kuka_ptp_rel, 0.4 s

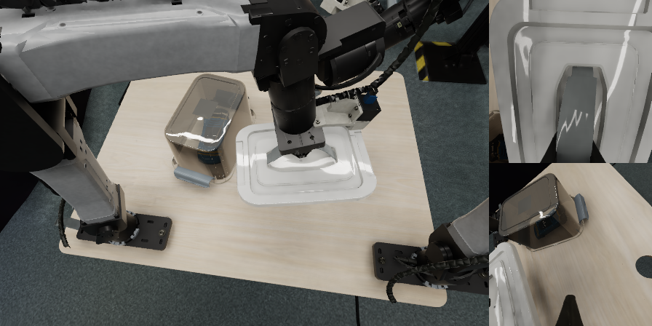R joints 17 103 88 -60 -43 -36, 330 -89 192, -2 71 -70, 85 -36 -39, 0. L joints -65 104 95 -70 3 12, 152 -43 169, 4 -20 -98, -98 -22 1, 23. Camera -81 1 556, 44 12 -89, 13 -99 -6

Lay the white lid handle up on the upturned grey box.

L: PTP_REL {A1 6.40, A2 -5.72, A3 -1.47, A4 -4.39, A5 -1.78, A6 -8.30}
L: GRIP(0.0)
